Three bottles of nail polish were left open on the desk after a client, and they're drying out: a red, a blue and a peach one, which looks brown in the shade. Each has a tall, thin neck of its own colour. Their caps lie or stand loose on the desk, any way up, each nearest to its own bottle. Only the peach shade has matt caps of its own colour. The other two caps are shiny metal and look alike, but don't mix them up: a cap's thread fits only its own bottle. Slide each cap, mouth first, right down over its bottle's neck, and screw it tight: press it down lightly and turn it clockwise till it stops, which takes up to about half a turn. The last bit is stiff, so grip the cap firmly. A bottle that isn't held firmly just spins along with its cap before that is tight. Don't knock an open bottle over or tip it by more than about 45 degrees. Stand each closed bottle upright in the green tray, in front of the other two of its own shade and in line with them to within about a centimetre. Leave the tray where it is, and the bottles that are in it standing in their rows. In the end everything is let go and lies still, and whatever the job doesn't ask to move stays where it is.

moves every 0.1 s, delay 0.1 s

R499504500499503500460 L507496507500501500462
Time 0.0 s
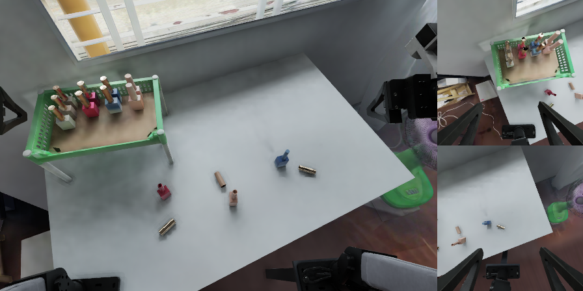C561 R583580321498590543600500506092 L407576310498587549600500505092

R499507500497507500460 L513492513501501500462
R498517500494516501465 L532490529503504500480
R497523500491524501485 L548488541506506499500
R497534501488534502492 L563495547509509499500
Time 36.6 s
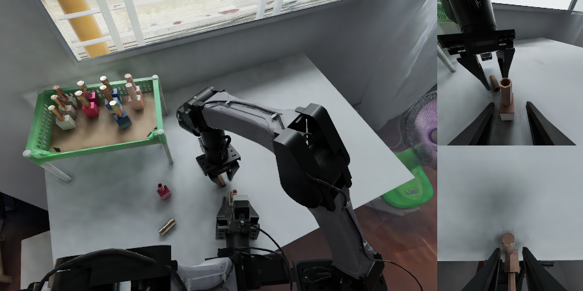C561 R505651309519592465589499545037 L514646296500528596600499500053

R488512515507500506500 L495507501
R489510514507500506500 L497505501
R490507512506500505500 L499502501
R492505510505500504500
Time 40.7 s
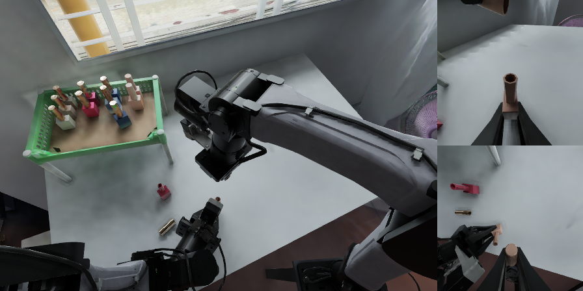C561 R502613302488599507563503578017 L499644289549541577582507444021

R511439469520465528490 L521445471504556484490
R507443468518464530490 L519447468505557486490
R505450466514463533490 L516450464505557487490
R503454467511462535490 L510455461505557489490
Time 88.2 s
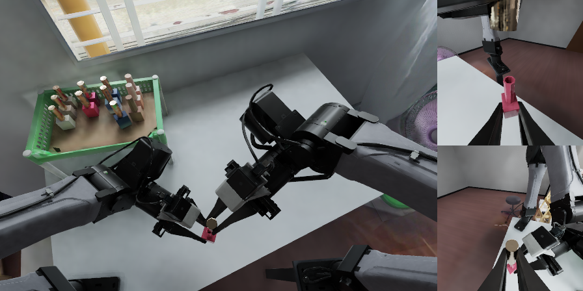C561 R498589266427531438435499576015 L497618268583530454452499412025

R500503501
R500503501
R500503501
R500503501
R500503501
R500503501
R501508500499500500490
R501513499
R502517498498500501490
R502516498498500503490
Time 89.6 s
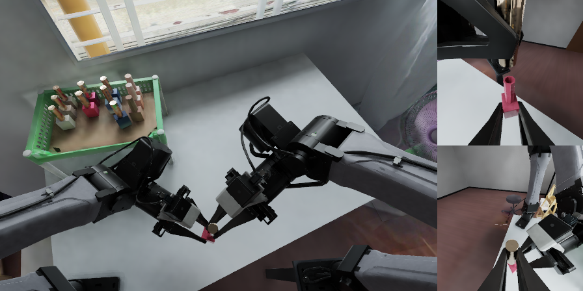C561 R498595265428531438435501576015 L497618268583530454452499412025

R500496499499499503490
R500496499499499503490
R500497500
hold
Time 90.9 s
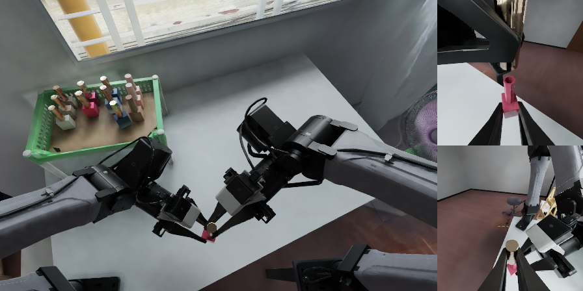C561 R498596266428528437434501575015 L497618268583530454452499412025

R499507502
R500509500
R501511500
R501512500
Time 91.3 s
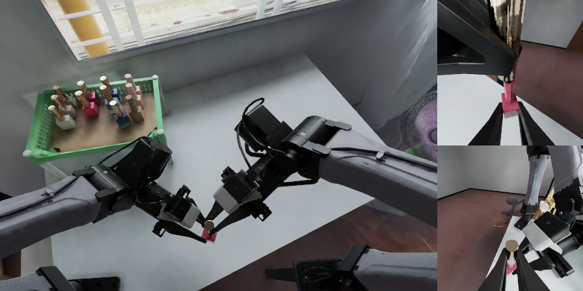C561 R497597267428528437434499575015 L497618268583530454452499412025

R502512501
R503512500
R502513500
R502515499
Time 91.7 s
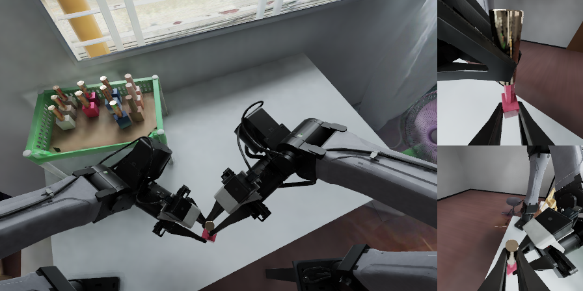C561 R497598267427526436434499575015 L497618268583530454452499412025

R501514500
R501513500501501497490
R501511500501501497490
R501510500501501497490
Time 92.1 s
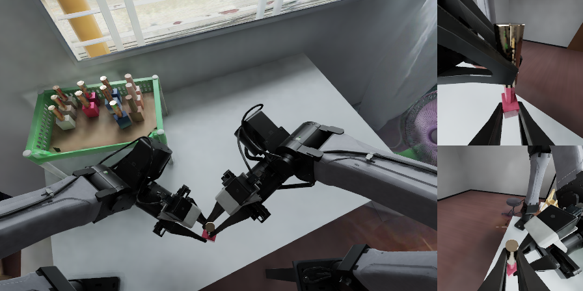C561 R497600267427525436434498575015 L497618268583531454452499412025

R502509500501501497490
R502508500501501497490
R501507500501501497490
R501506500501501497490
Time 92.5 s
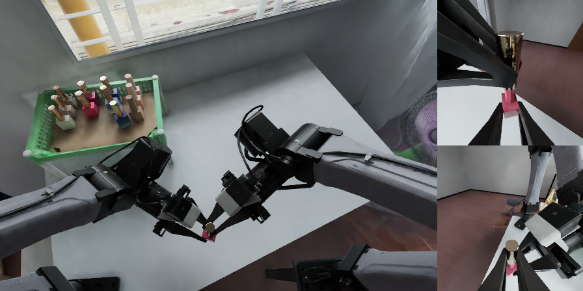C561 R497601267427526437434497575015 L497618269584531454452500412025

R501504500
hold
L498500499
L498500498
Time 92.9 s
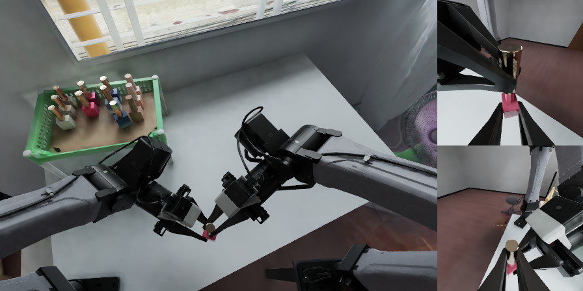C561 R497602267427527437434498575015 L497618269584530454452500412025

L498501498
L498501499
hold
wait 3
R500504500
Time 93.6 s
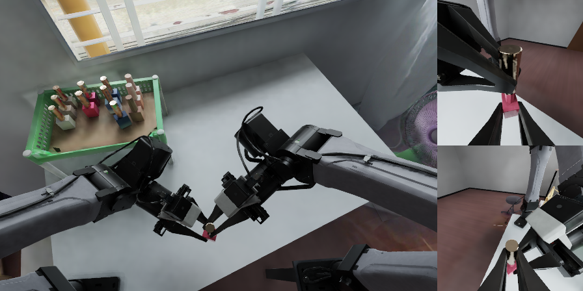C561 R497602267427528437434498575015 L497617269584530454452500412025

R500510500
R500515501
R500517501
R500516501 L499501498
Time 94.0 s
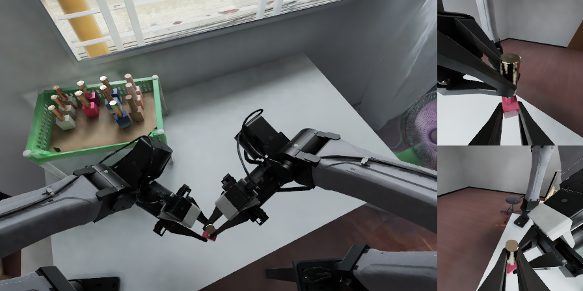C561 R497604267427528438434496575015 L497617269584530454451501413025

R500516501 L499501498
R500513501 L499501499
R500510501 L499501499497499502490
R500508501 L499501499497499502490
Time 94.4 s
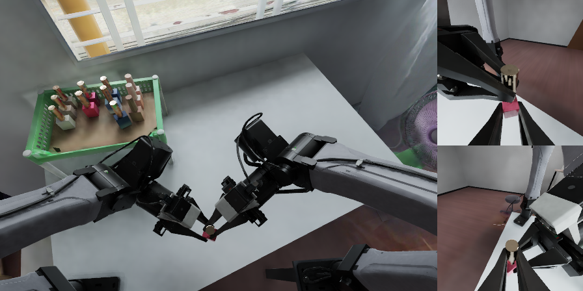C561 R497607267427528438435496576015 L497617269584530454451502413025

R500507501 L499501499497499502490
R500507501 L499501499498499502490
R500507501
R500506501 L499502499
R500503501 L499502500
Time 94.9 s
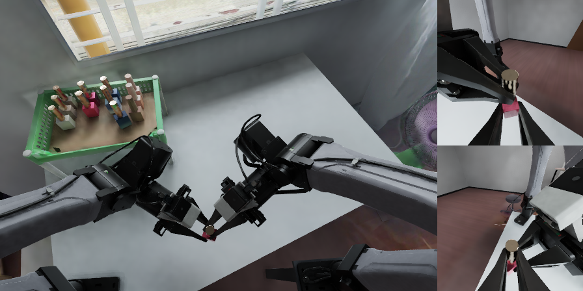C561 R497608267427528437435498576015 L497617269584529454451501413025

hold
hold
hold
hold
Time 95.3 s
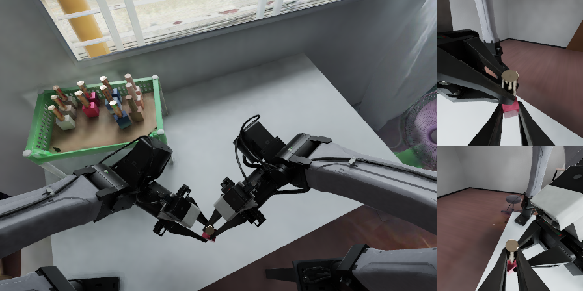C561 R497608267427527437434498575015 L497617268583529454451500413025

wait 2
R501501501501500499514
R501501501501501499511
R501500501500501499509
R500496497
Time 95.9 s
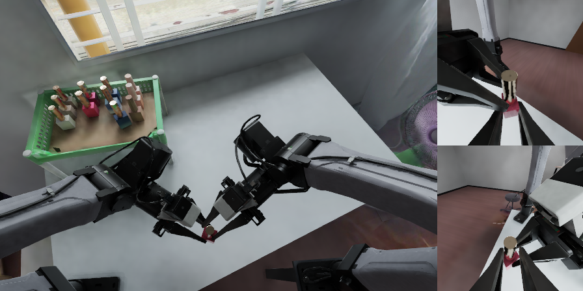C561 R497610268427530439435498576026 L497618268583530453452496412025

R499494496 L501499502503500498490
R499494496 L501499501503500498490
R499491496498499502500 L501499501503500498490
R499489496498499502500 L501498502503500498490
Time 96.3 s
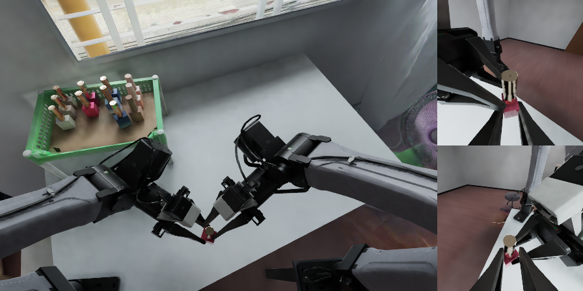C561 R497610268427530439435498576026 L496618268583530453452496412025

R499486496498499502500 L502497503503500498490
R499483496498499502500 L502497502503500498490
R499483497498499502500 L502497502503500498490
R499484497499499503500 L501498502
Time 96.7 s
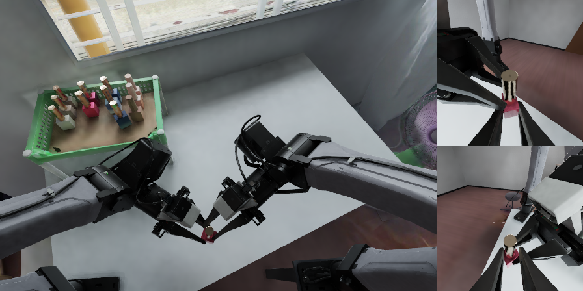C561 R497610268427530439435500576026 L497618268583530453452497412025

R498484498499499503500
R497484499500499504500
R497484499500499504500
R497484499500499504500
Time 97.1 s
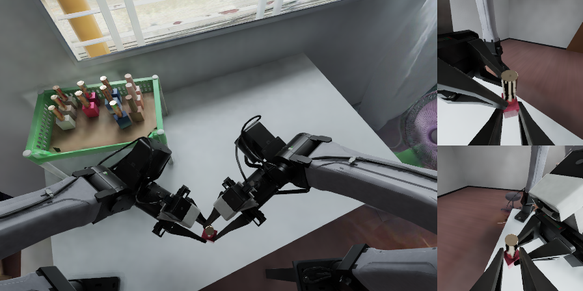C561 R498610267427530438435501576026 L497618268584530454452499412025

R498486499500499503500
R499490498
R499496498
R500500498
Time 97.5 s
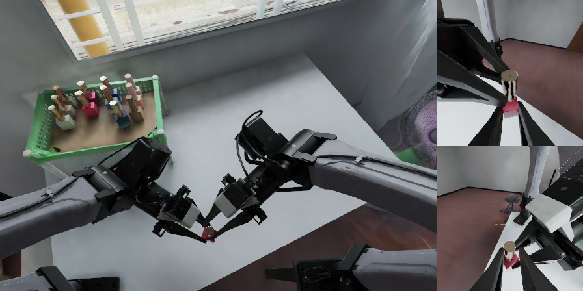C561 R497606267427528438435498576026 L497618268584530454452499412025

hold
hold
hold
R500501500500500500474
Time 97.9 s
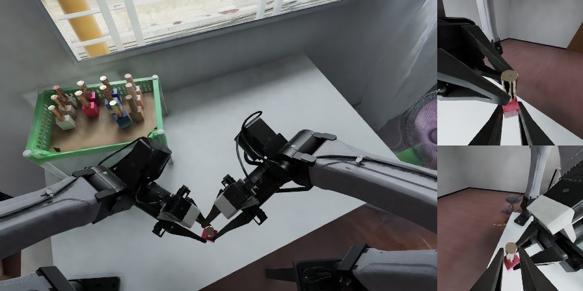C561 R497606267427528438435499576026 L497618268584530454452499412025

R500501500500500500474
R499501501501500501485
R499501501501500501485
R499510501501500501485
R499519501
R499519501
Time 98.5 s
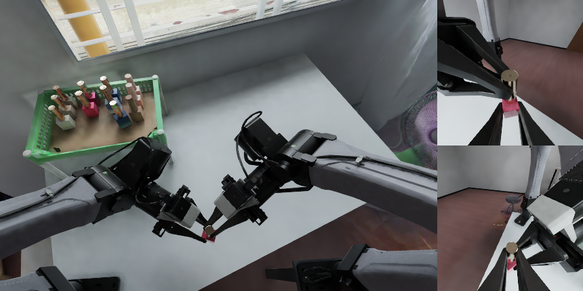C561 R497606267427528438435499576015 L497618268584530454452499412025

R499518501
R499513502500507499490 L501495500500494499490
R499510502499514499490 L501492500499487498490
R499506502500520499490 L502488501500481497490
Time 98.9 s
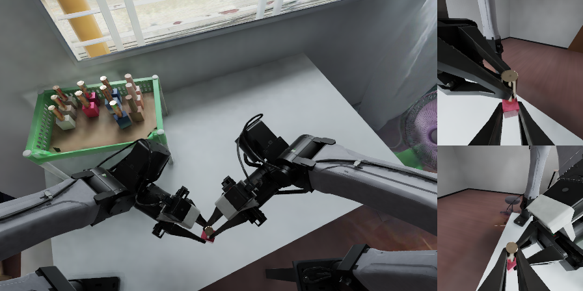C561 R497608266424525440437496578015 L496619268585532458457498410025

R498502505499524498490 L503484503499479496490
R497503510496527497490 L503485505497477495490
R497505512494528497490 L503488506496476496490
R497505512494528498490 L503488507497476495490
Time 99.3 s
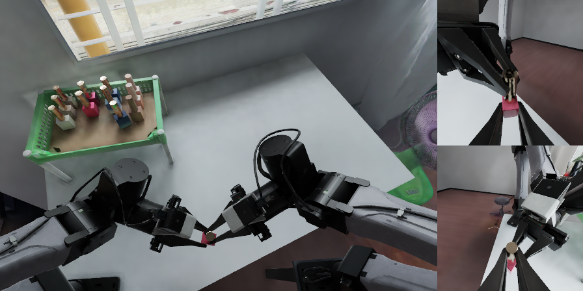C561 R497606264414525456453494588015 L496617266592530477476500403024

R498504513495529499490 L504486508498475495490
R498504515496530499490 L504487510498474495490
R498503516496531500490 L503487513499472495490
R498503518497532501490 L503487515499470495490
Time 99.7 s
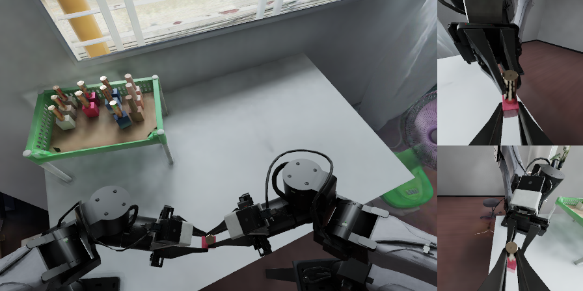C561 R497605263407524472470497595015 L497616264595529492492499400024

R498502521498533501490 L503487518500469495490
R498500523499534502490 L503486520500467494490
R498498525500535503490 L502484523500466494490
R498496525500535503490 L502482523501466493490
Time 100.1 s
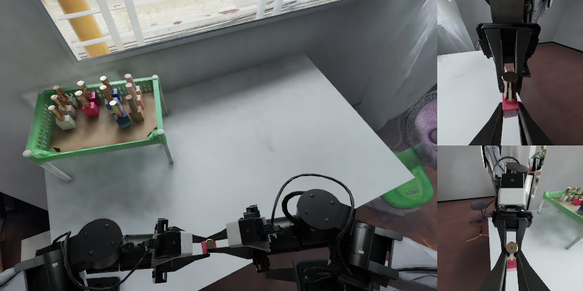C561 R497606262403525494494500600015 L497617262594530514515499401024

R499494525501535504490 L502479523501466492490
R500491524501534506490 L502476522502466490490
R501487522502534508490 L502473520502466489490
R502485522502534509490 L503471519502466488490
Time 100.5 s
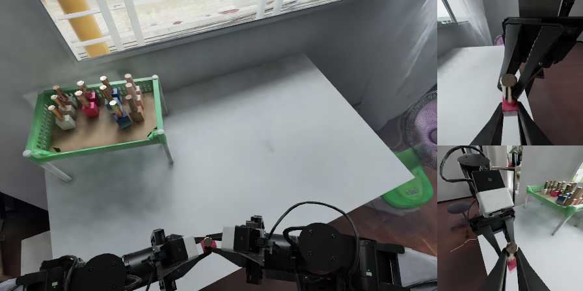C561 R496608263405528515516499599015 L497618263588532534536502407023

R502483523502535510490 L503468520502466487490
R502480525501535511490 L503466521502465486490
R502477524501535512490 L502464520502466485490
R502474522501535513490 L502462517503466485490
